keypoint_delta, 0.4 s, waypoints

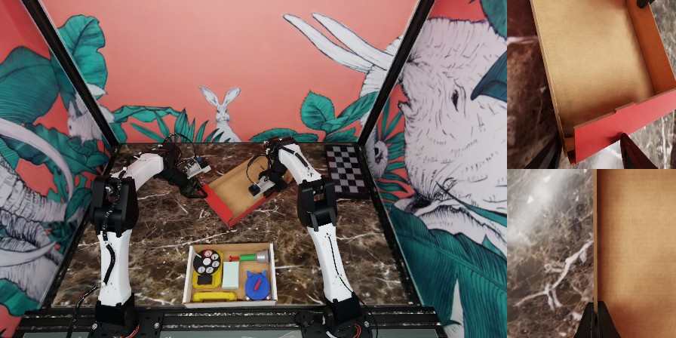R 56 830 556, -27 95 -18, -64 -4 77, 3. L -191 817 562, 67 74 -1, 39 -37 -84, 58. Camera 870, 0 77 64, 100 0 0

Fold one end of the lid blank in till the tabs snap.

R500501503491500508498499502 L509501501490518522484503515
